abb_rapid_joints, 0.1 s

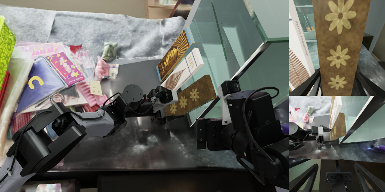R joints 20 54 76 -81 13 14, 193 -275 268, 54 -3 -84, 4 -100 6, 91. L joints -52 143 89 48 32 8, 329 -245 85, 11 -99 -9, -99 -10 -9, 73. Camera -11 3 830, 44 -17 -88, -6 -99 15
T_ROB_R: MoveAbsJ [20.4,53.7,76.5,-81.5,13.2,14.3], vmax, fine, tool0;
T_ROB_R: g_MoveTo 91.3;
T_ROB_L: MoveAbsJ [-51.5,142.7,89.5,48.3,31.8,7.7], vmax, fine, tool0;
T_ROB_L: g_MoveTo 73.2;

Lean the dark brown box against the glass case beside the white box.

T_ROB_R: g_MoveTo 91.9;
T_ROB_L: MoveAbsJ [-51.5,143.1,89.5,48.4,31.7,7.2], vmax, fine, tool0;
T_ROB_L: g_MoveTo 56.0;
